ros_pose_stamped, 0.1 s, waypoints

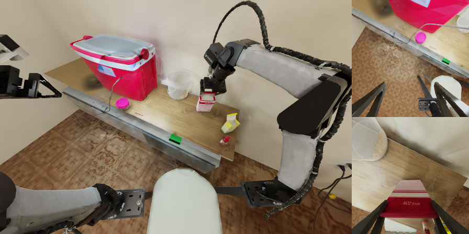R 454 -121 150, 29 -1 -96, -8 -100 -2, 80. L 281 476 306, 48 0 -88, 0 -100 0, 93. Camera 38 92 511, 58 -5 -81, -5 -100 3
right_pose: {position: {x: 0.4541, y: -0.1210, z: 0.1502}, orientation: {x: -0.988, y: 0.042, z: -0.146, w: 0.004}}
right_gripper: {position: 0.0802}
left_pose: {position: {x: 0.2813, y: 0.4762, z: 0.3059}, orientation: {x: 0.969, y: 0.001, z: 0.248, w: 0.001}}
left_gripper: {position: 0.0932}

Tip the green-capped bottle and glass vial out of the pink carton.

right_pose: {position: {x: 0.4605, y: -0.1252, z: 0.1547}, orientation: {x: -0.985, y: 0.039, z: -0.165, w: -0.004}}
right_gripper: {position: 0.0791}
left_pose: {position: {x: 0.2812, y: 0.4760, z: 0.3060}, orientation: {x: 0.969, y: 0.001, z: 0.248, w: 0.001}}
